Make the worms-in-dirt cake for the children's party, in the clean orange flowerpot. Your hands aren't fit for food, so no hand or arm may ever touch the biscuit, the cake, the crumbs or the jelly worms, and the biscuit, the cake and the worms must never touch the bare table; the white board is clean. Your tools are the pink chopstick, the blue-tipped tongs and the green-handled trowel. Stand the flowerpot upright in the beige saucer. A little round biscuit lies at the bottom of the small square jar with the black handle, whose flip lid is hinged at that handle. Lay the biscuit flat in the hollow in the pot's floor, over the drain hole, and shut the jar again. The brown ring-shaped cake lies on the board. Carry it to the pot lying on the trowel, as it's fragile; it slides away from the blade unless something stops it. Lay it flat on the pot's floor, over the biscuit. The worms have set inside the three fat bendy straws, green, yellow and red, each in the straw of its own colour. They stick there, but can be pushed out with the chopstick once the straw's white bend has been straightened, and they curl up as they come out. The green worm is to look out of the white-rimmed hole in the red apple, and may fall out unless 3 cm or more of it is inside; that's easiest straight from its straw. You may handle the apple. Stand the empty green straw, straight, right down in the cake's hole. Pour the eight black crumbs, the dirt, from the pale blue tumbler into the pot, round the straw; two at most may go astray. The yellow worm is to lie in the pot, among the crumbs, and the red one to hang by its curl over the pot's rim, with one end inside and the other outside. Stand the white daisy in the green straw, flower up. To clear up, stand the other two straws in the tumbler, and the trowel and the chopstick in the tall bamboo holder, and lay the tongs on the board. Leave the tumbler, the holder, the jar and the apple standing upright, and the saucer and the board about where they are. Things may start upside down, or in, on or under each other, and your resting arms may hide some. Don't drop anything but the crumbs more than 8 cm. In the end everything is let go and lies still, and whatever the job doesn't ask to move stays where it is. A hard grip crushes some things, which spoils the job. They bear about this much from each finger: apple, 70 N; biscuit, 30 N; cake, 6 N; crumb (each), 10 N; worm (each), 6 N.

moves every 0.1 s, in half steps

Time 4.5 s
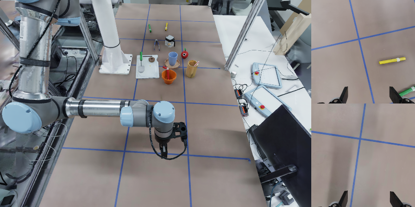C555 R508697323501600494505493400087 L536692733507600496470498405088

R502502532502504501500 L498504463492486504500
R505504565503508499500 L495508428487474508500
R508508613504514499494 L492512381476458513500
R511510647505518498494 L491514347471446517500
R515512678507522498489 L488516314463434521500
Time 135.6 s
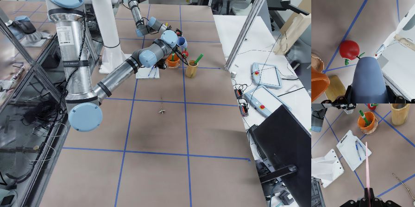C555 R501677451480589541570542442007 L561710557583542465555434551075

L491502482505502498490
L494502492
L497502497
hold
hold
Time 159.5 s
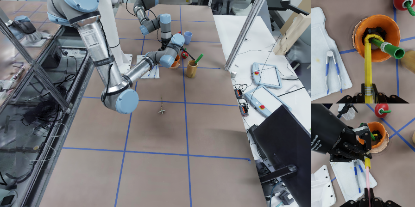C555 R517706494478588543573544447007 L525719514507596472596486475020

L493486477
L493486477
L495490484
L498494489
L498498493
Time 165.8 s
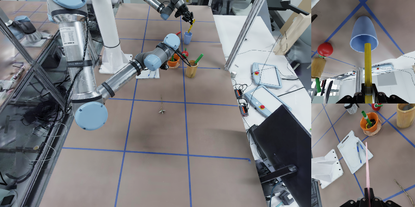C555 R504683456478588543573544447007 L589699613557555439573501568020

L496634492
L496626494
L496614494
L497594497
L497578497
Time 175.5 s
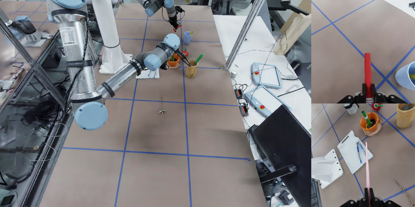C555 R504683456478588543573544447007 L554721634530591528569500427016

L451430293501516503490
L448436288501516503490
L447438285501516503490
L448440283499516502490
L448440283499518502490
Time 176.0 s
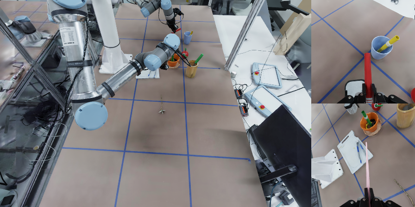C555 R504683456478588543573544447007 L547711602531591526562501422016

L448440283499518502490
R503514491501494484493 L448446283501518504490
R505530479504488470493 L448448281501516504490
R509554463507480449493 L446458281501516504490
R511572451509474436493 L447464279501516503490
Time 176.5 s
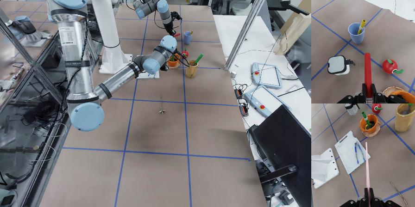C555 R505686454486589543579536451007 L539703569532592523555502417016

R512586441511470424493 L445476278501518503490
R514592435512466415493 L446486276499518502490
R515594433513466412493 L446494276499518502490
R513594432514464410493 L446500274499518502490
R513594431514464410493 L446504274501518503490
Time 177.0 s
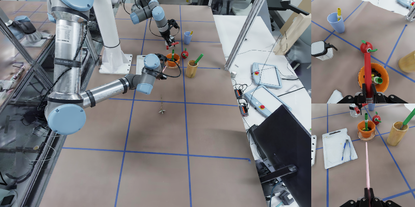C555 R507700444517586549595500468007 L531701536532592521547503412016

R511592430514464410493 L446506274501518504490
R511592430512464409493 L449528292501516503490
R509592429512464409493 L453548310499514502490
R511592438512464409493 L464580359499510502490
R509590448513466412493 L476606403499506502490
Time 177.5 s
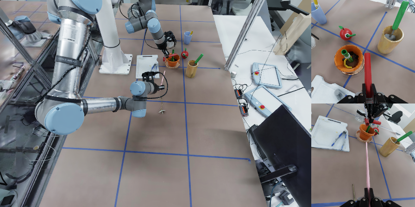C555 R510715434543567560589457484007 L524707507532593518540504409016

R508570482511474432493 L485612444
R509548516509480450493 L491610470
R507528523506488470493 L494582485
R504516525503494484493 L498554493
R500508517501496492493 L499530496
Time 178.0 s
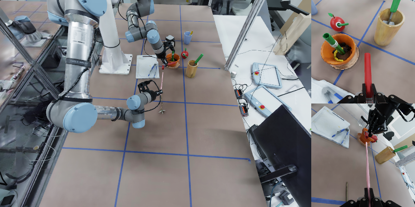C555 R511722434552553567577437490007 L523720502532593518539504408016

R501504511 L501516498
R500502506 L500508500
L500504500
hold
hold
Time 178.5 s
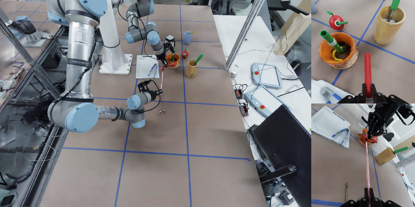C555 R511722436552552567576435491007 L523722501532593518539504408016

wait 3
R501500511
R500502523
R504502533
R503500541
R504500544
R504500544
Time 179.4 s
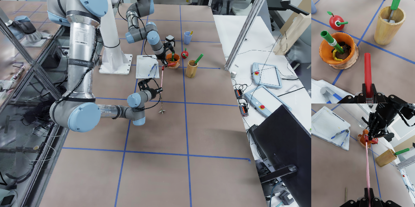C555 R511722440552552567576435491007 L523722501532593518539504408016

R505500542
R505500542
R505500542
R505498542
R504500533 L499502502500492500490
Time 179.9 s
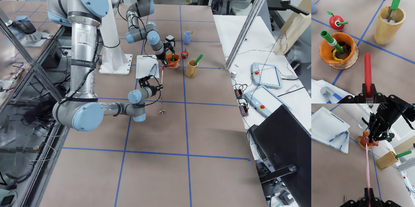C555 R512722446552552567576435491007 L523722501532593518539504408016

R503500522 L499502504502482501490
R502500513 L496502507504466499490
R502500507 L495500509504454499490
R501500504 L492498510504444499490
L492496510504438499490
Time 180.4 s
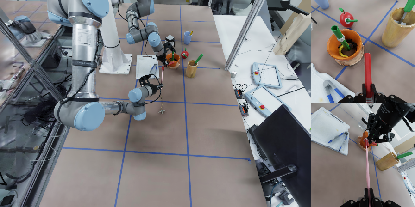C555 R512722449552552567576435491007 L522723503528593525555505417016

L492496510506436500490
L492496510506434500490
L490496509506434500490
L491496508507434498490
L489496507507434498490
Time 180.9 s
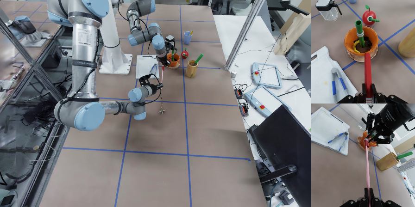C555 R512722449552552567576435491007 L520722504518592535579508440016

L489496507507434498490
L488496504507434498490
L488496504507434498490
L488496504504434499490
L488496504504434499490
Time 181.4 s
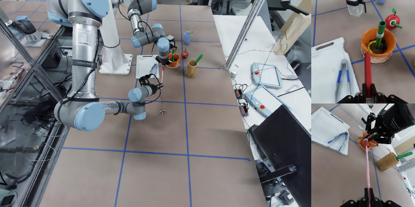C555 R512722449552552567576435491007 L519722505506591542594509467016

R500510513 L492506510504450499490
R500518523 L497514516503466499490
R500524532 L500520519503482499490
R501526534 L502522520500490500490
R501522528 L503520516
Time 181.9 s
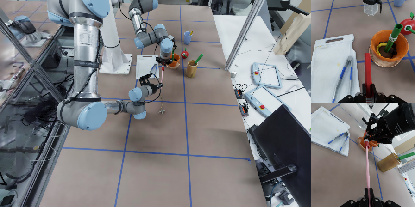C555 R512725452552552568576435491007 L518724507498590544599509487016

R502514520 L502514513
R501510511 L502508507
R500506506 L502504505
R501504503
hold
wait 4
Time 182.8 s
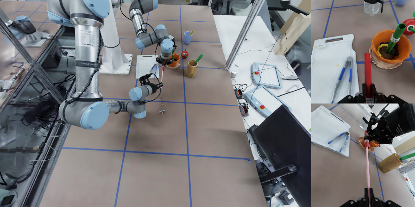C555 R512726454552552567576435491007 L518726509497590543599509488016

R500500506 L499500502
R501500511 L500500506
R501498522 L501500511
R502498530 L501498515503500499490
R502496537501500503493 L502498520
R503496541 L503498522
R504496544 L502500520
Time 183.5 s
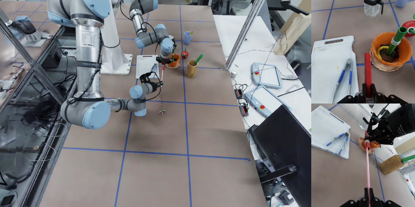C555 R513726457552552567576436491007 L518725510497590544599508489016

R504498544 L501500515
R504498544 L501500511
R504498544 L500500506
R504498544
R506496544
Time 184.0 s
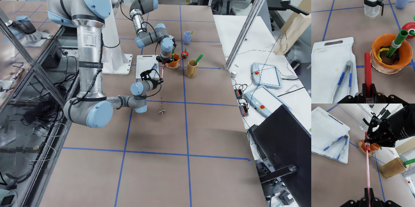C555 R513726464552553567576436491007 L518725512498590544599508489016

R506496544
R506496544
R504496544
R504498544
R503498539
